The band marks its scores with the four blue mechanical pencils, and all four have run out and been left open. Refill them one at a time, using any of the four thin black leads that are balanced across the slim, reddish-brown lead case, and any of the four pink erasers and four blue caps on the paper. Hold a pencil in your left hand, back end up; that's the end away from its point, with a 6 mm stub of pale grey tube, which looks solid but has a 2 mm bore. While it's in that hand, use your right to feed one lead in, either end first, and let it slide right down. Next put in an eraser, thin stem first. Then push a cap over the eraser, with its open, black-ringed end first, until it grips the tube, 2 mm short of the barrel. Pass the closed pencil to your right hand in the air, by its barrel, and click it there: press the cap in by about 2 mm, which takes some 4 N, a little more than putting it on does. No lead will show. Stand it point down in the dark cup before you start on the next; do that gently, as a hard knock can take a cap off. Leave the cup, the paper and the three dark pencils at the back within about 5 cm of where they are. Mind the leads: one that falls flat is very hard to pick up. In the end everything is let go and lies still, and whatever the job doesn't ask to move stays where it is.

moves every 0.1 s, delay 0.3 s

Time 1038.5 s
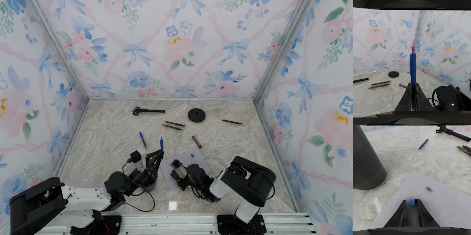C551 R497724340431553550559500581024 L488666339568477569567480428009

hold
hold
hold
R500499500500500500476
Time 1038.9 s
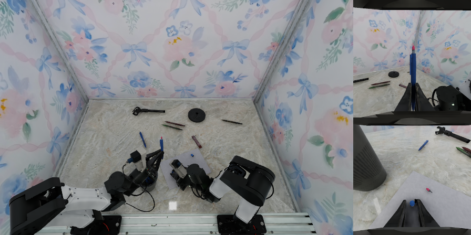C551 R497724340431552551559500581024 L488666339568477569567480428009

R500499500500500500476
R500500500500500500491
R500499500500500500492
R500499500500500500492
hold
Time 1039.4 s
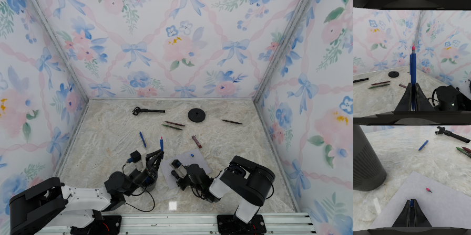C551 R497724340431552551559500581009 L488666339568477569567480428009

hold
R500493500
R500486500
R503471500498500500492
R506461501
R510451501495500499492
R514449499492499498492
R517452497489499495492
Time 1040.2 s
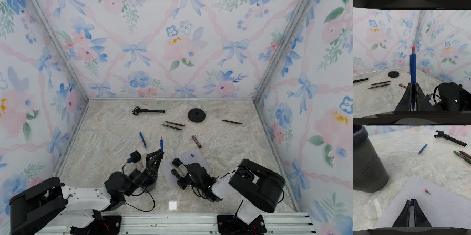C551 R497715340430549551559500581009 L488666339568477569567480428009

R518455494487498493492
R517459492485497492492
R517459491485497492492
R516457490486497493492
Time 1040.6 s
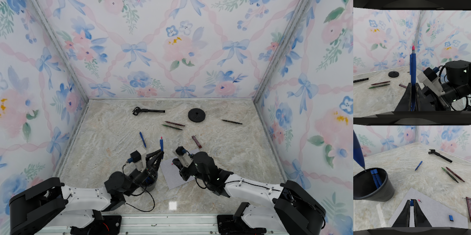C551 R499691342428545552559503580009 L488666339568477569567480428009

R514453490487497494492
R511450491487497495492
R509448492488498496492
R503450494487498496492
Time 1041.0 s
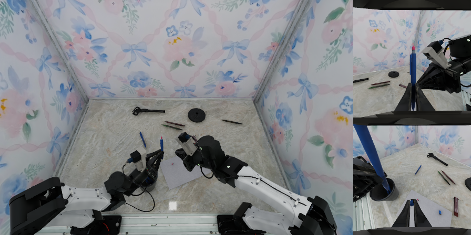C551 R502672343428551547559508580009 L488666339568477569567480428009

R499453495487498496492
R491460498487498496492
R486465500487499496492
R480480500488500496492
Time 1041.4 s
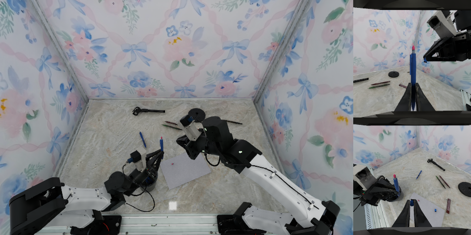C551 R501649344427553544557512581009 L488666339568477569567480428009

R478493499489500497492
R484503497491500497492
R487505500493501498492
R488502502495502499492
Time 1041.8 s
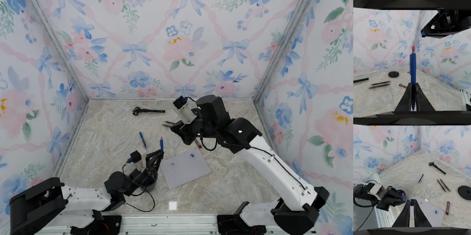C551 R494637346428557539557517581009 L488666339568477569567480428009

R488499502496501500492
R490501501497501500492
R492503499
R493505498
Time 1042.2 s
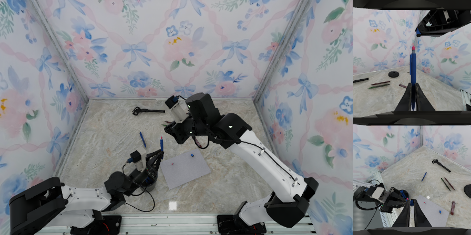C551 R490639346429560536557520580009 L488666339568477569567480428009

R494505498
R495506500
R495506499
R495504499
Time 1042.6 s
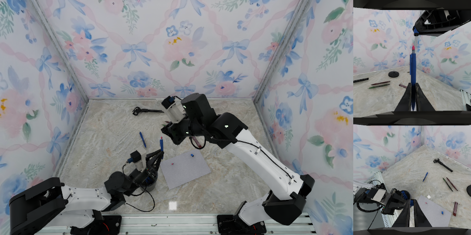C551 R488640345429561535557521580009 L488666339568477569567480428009

R495503499
R497500500
R498499500
R499498500
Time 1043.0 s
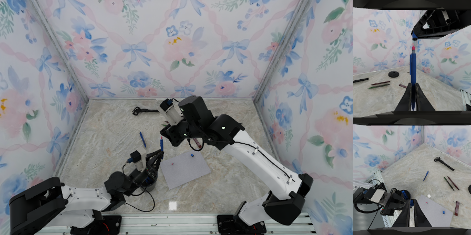C551 R487642345430562535557521579009 L488666339568477569567480428009

R499498500
R499498500
R499498500
R499498500
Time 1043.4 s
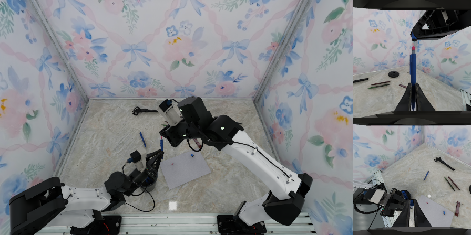C551 R487642345430562535557521579009 L488666339568477569567480428009

R499498499
hold
hold
hold
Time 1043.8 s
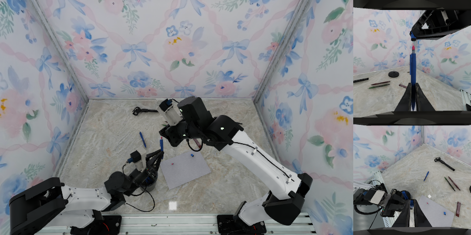C551 R486642345429561535558521579009 L488666339568477569567480428009

hold
R501501500
R502503500500500499492
R502504499
R501504499499500499492
R501504499
R501504500499500499492
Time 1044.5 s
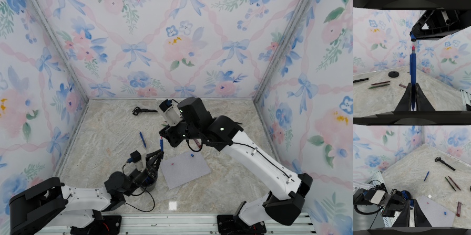C551 R487643345429562535558522579009 L488666339568477569567480428009

R501506500
R501505500499500498492
R501507499
R500507498
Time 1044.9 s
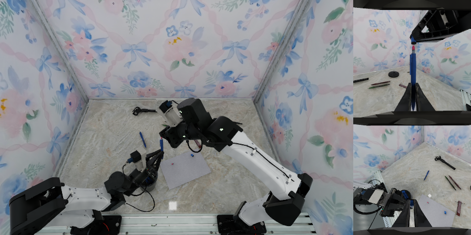C551 R487644345430562535558522579009 L488666339568477569567480428009

R500509497
R500508497
R500510496
R500511496
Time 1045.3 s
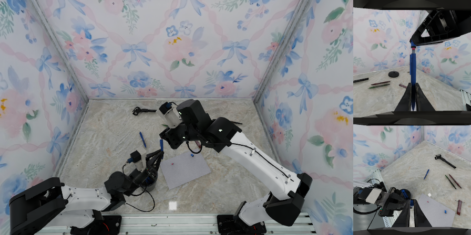C551 R487646344431563535558521578009 L488666339568477570567480428009

R500511496
R500510497
R500506498
R500505498
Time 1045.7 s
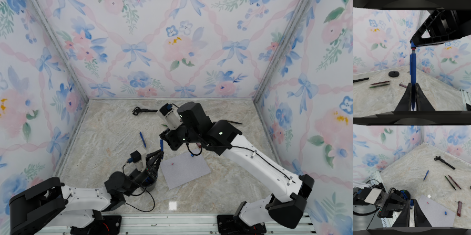C551 R487647344430562536559521578009 L488666339568477570567480428009

R500505498
R500505498
R500505498
R501504498
R501504498
R501504498
R501504498
R501504499
R500503499
R500503499
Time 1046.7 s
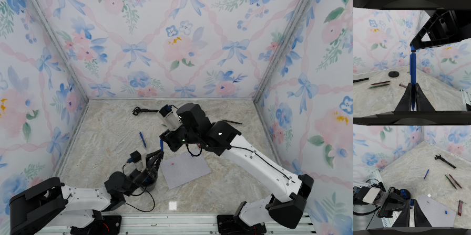C551 R487648344431563535559521578009 L488666339568477569567480428009

R500503499
R500502499
R500502499
R500502499
R500502499
R500502499
R500502499
R500502500
R500501500
R500499500
R500499500500500500528
R500498500500500500528
R499497501500500501520
R498492505502500503500
R497489506503501504500
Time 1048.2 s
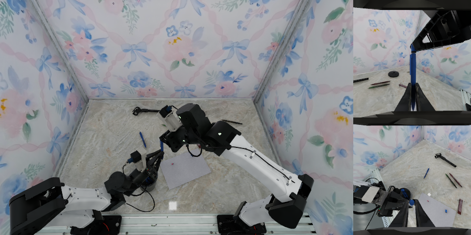C551 R488650342432566533559521578035 L488665339568477569566480428009

R497488507504501504500
R497488508504501504500
R497488507504501504500
R499492504504501503500
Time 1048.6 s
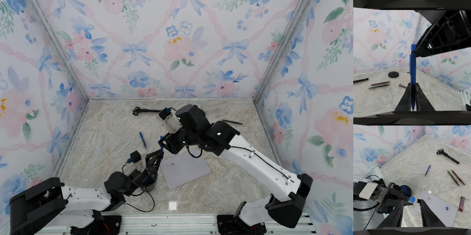C551 R488651342432567531558522578035 L488665339568476569567480428009

R502497500503501503500
R503505498
R505511496
R505507497
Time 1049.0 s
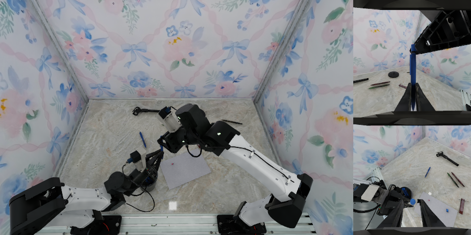C551 R486649343431564533558522579035 L488665339568476569567480428009

R503504498
R501503498
R501505497
R501505496
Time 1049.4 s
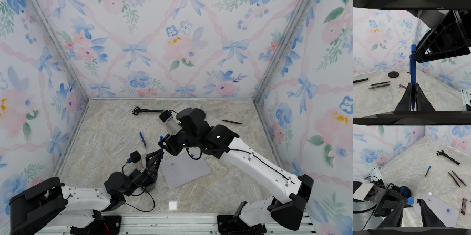C551 R487653342431564533558522579035 L488665339568476569567480428009

R500504496
R500504497
R500503498
R501501498
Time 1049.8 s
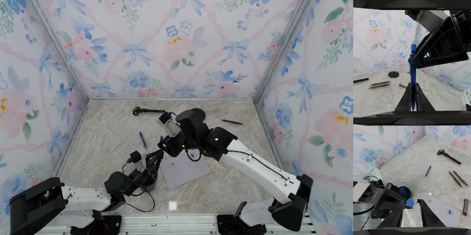C551 R486656342431564533558522578035 L488666339568477569567480428009

R502498498
R503498497
R503498497
R503499497
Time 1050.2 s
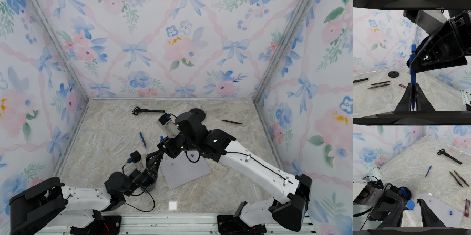C551 R486657342430563533558522579035 L488666339568477569567480428009

R502499498
hold
hold
hold
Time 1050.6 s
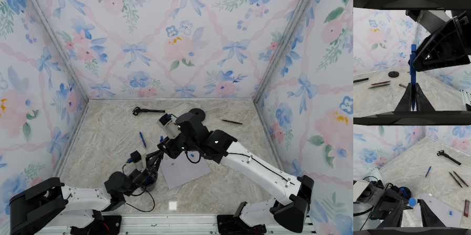C551 R487657341430563534558522579035 L488666339568477569567480428009

hold
R500501500500500500465
R500500500500500500465
R500500500500500500486
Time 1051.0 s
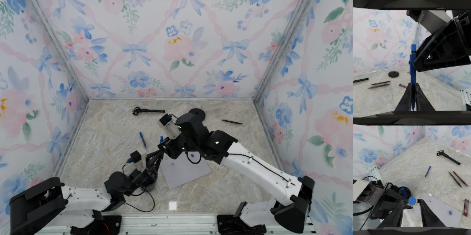C551 R487657341430563534558521579035 L488666339568477569567480428009

R500500500500500500491
R500500500500500500491
R500500500500500500491
hold
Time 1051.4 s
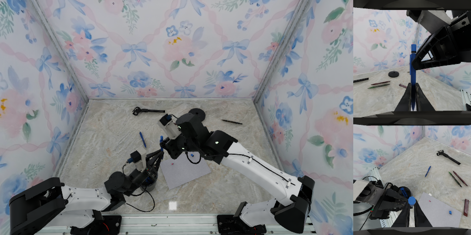C551 R487657341430563535558521578010 L488666339568477569567480428011

hold
L500499500500500500520
L500499500500500500520
L500500500500500500516
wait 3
L496499498
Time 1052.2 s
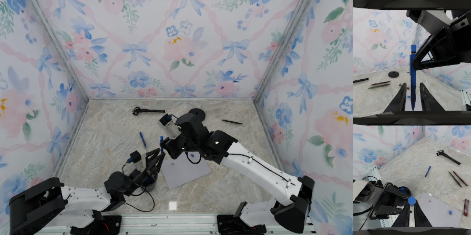C551 R487657341430563535558521578010 L488665339568477569567480428028

L492498495
L486491491497502504500
L481489489493504508500
L484484493489506513472
L494485500485507519472
L506504504484507521491
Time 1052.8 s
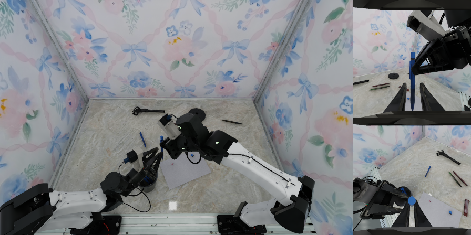C551 R487657341430563535558521578010 L483658336568474569566480427028

L514514507481509524500
L515517510479509525500
L512507508483508519500
L513499507486508515500
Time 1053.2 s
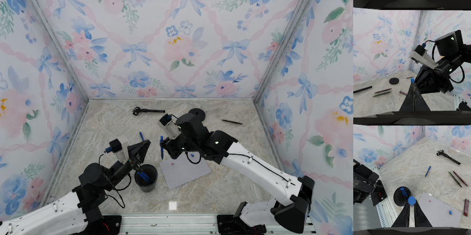C551 R487657341430563535558521578010 L478643336571482568565480426000

L515507507486508514500
L515506509487507513500
L512500507490506510500
L509504504492505508500
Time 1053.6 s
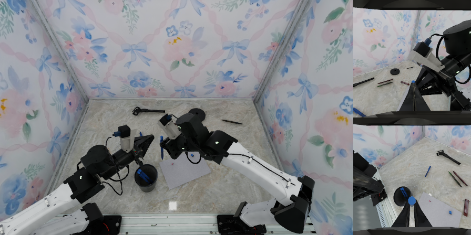C551 R487657341430563535558521578010 L482640341576504565564480426000

L508507502495504505500
L508506502497503503500
L510506504498502502500
L510504505
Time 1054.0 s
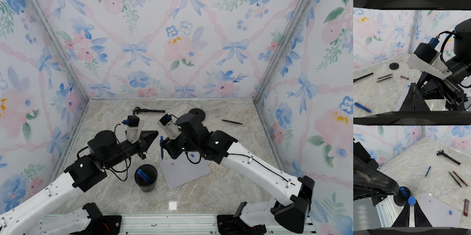C551 R487657341430563535558521578010 L485640343578515561563479425000

L510501505
L509498506500501500500
L508495504
L506492503
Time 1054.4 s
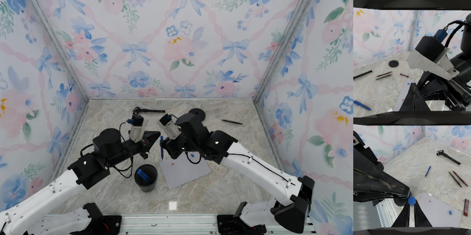C551 R487657341430563535558521578010 L487644345577519560563479426000

L504492501
L504493501
L504494501
L504494501
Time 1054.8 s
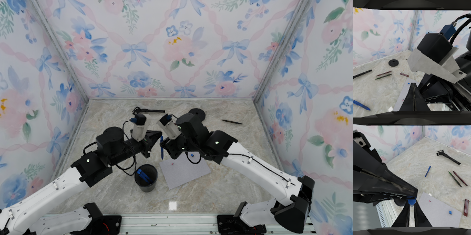C551 R487657341430563535558521578010 L488644346577520560564479426000

L503494500
L502495500
L502496499
L502498499
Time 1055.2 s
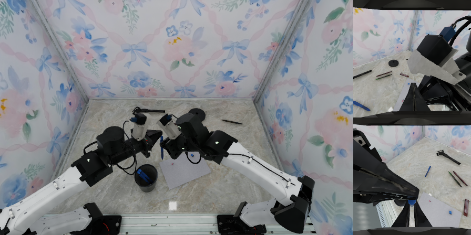C551 R487657341430563535558521578010 L488643346577520560563479426000

hold
hold
hold
hold
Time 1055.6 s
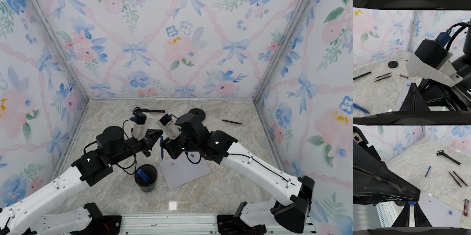C551 R487657341430563535558521578010 L489642346578518560563479425000

L501505500
L502509500
L502513500
L502517501
L502521501
L502522501
L502521501
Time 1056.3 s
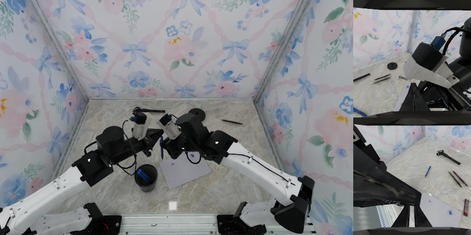C551 R487657341430563535558521578010 L489642346579516560562479424000

L501521502
L500519502
L499518502498499502500
L499518502498499503500
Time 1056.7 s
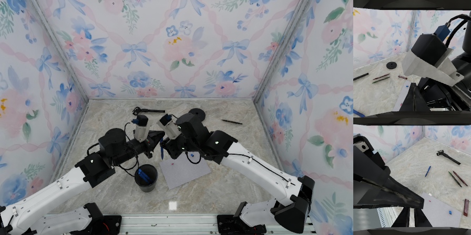C551 R487657341431563535558521578010 L490644346579515559561479424000

L499518502497499503500
L498518502497499503500
L498519501497499503500
L498518501497499504500
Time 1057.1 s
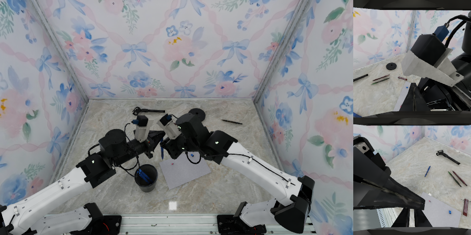C551 R487657341431563535559521578010 L491644346579514559561479423000

R499498500 L498516501497499504500
R497495501 L498513501497499504500
R497495501 L498512500497499503500
R497494501 L499511500497499503500
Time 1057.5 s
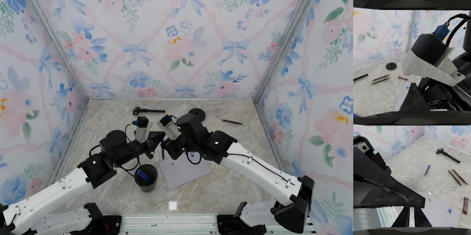C551 R487658341432564534559521578010 L491645346579514559561479423000

R497494501 L499511500497499503500
R497494501 L499510500497499503500
R497494501 L499509500497499503500
R497494501 L499508500498499503500
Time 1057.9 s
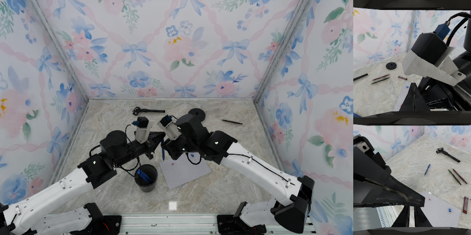C551 R488658341432565534559521578010 L491646346579514559561479423000

R497494501 L499507500
R497493501 L499506500
R497493501 L500505500
R498493501 L500505500
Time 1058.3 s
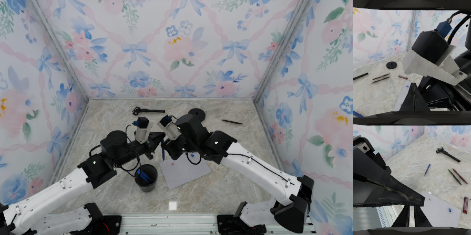C551 R487659341432565534559521578010 L490646346579515560562479424000

R498493501 L500504500
R498493501 L500504500
R498493501 L500504500
R498493501 L500504500
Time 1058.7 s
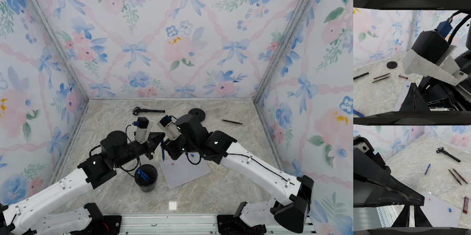C551 R487659341432565534559521578010 L490646346579515560562479424000

R498493501 L500504500
R498494501 L500504500
R498493501 L500504500
R498494501 L500504500
R498494501 L500504500
R498495501 L500498502
R498497500 L500491503
R498498500 L497483502
R499500500 L495474499
R501503499 L487476502498499499500
R504507498 L482482506497496499500
R506509498498500497491 L472490513494492501500
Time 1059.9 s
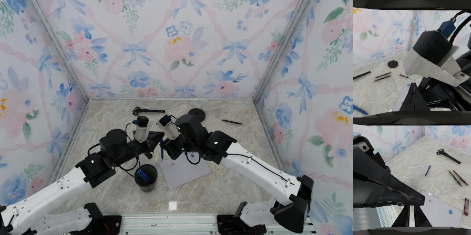C551 R486657341430562535558521578010 L489645346577519561564480425000

R507511497498501497491 L465494516492489501500
R508514496497501495491 L470488514494491499500
R508529490494500490491 L475472517500490494500
R503539487492499487491 L479463521503490492500
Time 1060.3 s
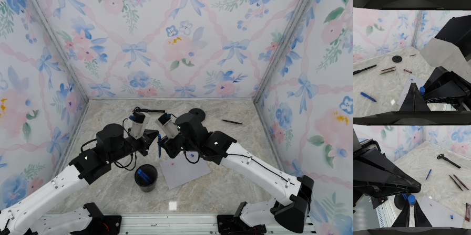C551 R484651342425555538556521580010 L480653350568537563572478434000

R502540486492498486491 L484459522506491490500
R494541481494497486491 L486464525506490490528
R487542476496495486491 L487468527506489491528
R486542477497495487491 L490466528508490491518
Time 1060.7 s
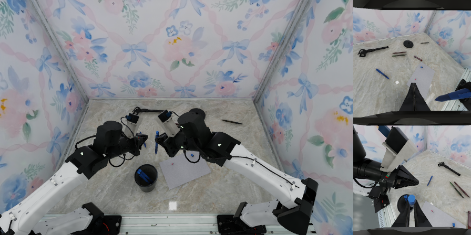C551 R481648339422551536552521583010 L468663354554555564583476450005

R485546479498495487491 L492469531509489492500
R485551481499496487491 L493471534509488493500
R487553483499496486491 L495469534511488492500
R490560486500496486491 L495474537510487493500
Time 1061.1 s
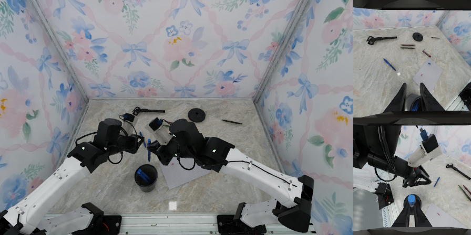C551 R475648331419550531545519587010 L463670356546564562588475460028

R495565491502496486491 L496477539510486493500
R498563494502496486491 L498476538510487493500
R502566497500498486491 L499481540510486494500
R504568500499499486491 L500483542510485495500
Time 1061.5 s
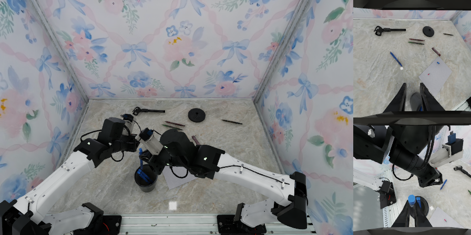C551 R468655325417549527539516591010 L458679360534573560594478473028

R507566501497500486491 L502480542511486494500
R507569501497501485491 L503483544511485494500
R507570501496501485491 L504484546511484494500
R508567501496501485491 L506480547512485494500
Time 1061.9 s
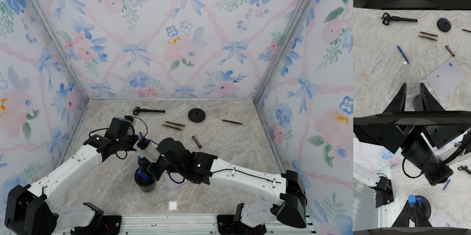C551 R466665324418551526537513592010 L454690364521581554598483486028

R509570500496501485491 L508484549512484495500
R510571500496501485491 L509487550511484495500
R511568499496501485491 L510486548512485494500
R512564499496500485491 L511491548511484495500
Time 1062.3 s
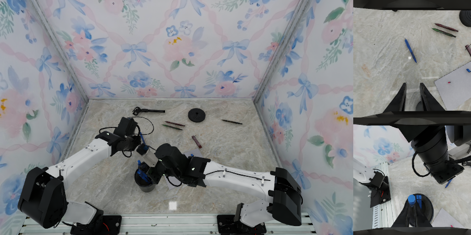C551 R465675325419553525537513592010 L452700367509587548600490499028

R513557498497500486491 L512494549510483496500
R514552498497501487491 L514492549511485495500
R515547498497501486491 L516494547511486495500
R516544498496501486491 L517493544512487495500
